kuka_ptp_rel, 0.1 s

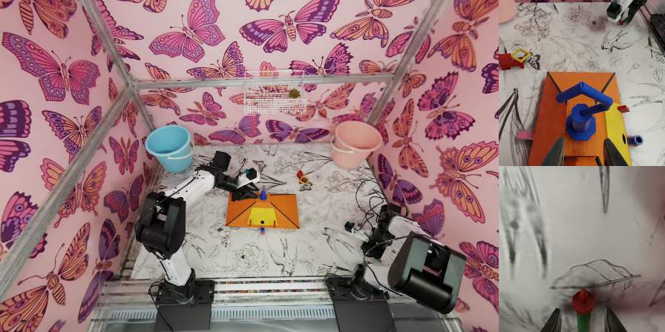R joints -31 74 29 -47 5 -78, 127 -396 16, -6 -6 -100, 72 -69 0, 32. L joints -20 102 72 -36 57 61, 314 45 168, -6 -86 -50, -100 6 2, 29. Camera -118 65 872, 63 0 -78, -2 -100 -2

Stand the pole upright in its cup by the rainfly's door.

R: GRIP(31.9)
L: PTP_REL {A1 -0.04, A2 0.16, A3 0.20, A4 -0.12, A5 -0.09, A6 0.07}
L: GRIP(30.0)
